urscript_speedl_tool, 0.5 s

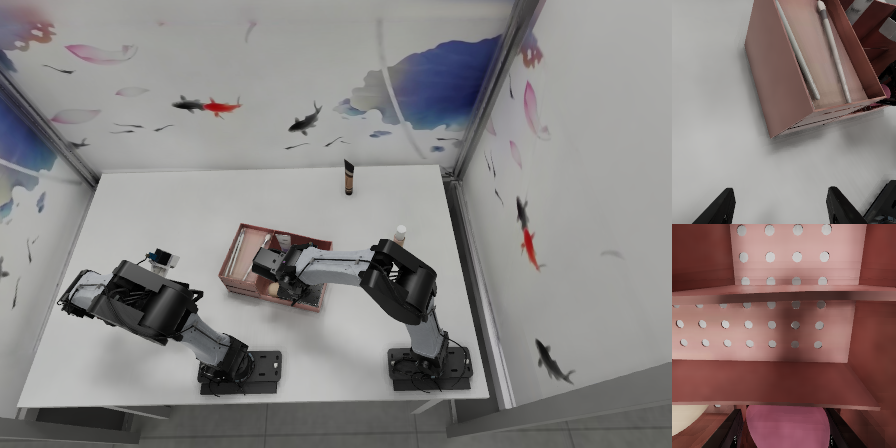R -104 951 361, -1 99 14, 97 5 -23, 54. L -372 876 346, 60 64 47, 79 -38 -49, 60. Camera 990, -2 85 52, 100 2 0

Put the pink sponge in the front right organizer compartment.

speedl(in_tool([0.000, -0.004, -0.009, -0.01, 0.01, 0.00]), a=5) # right
rq_move(92) # right
speedl(in_tool([0.000, 0.000, 0.000, 0.00, 0.00, 0.00]), a=5) # left
rq_move(93) # left
